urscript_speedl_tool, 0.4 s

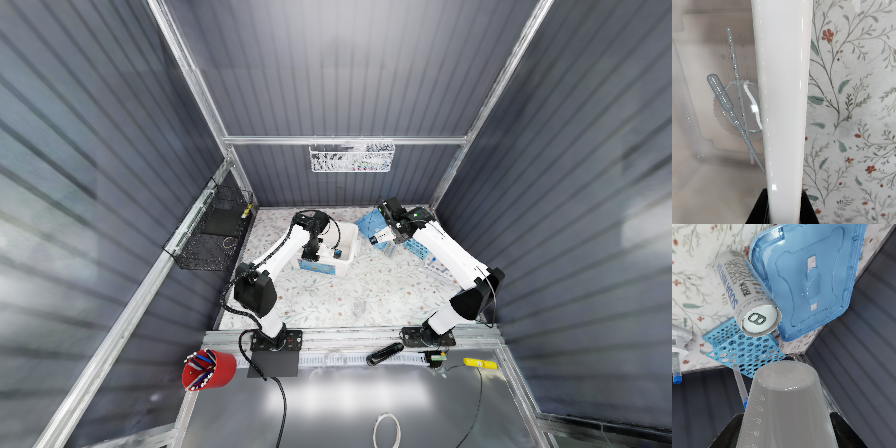R 254 625 476, 25 80 55, -39 -43 81, 50. L -94 722 403, 2 100 6, -20 6 -98, 15. Camera 902, 0 77 63, 100 0 0

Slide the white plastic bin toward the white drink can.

speedl(in_tool([0.000, 0.000, 0.000, 0.00, 0.00, 0.00]), a=5) # right
rq_move(131) # right
speedl(in_tool([0.113, 0.068, -0.011, 0.00, 0.02, -0.04]), a=5) # left
rq_move(255) # left
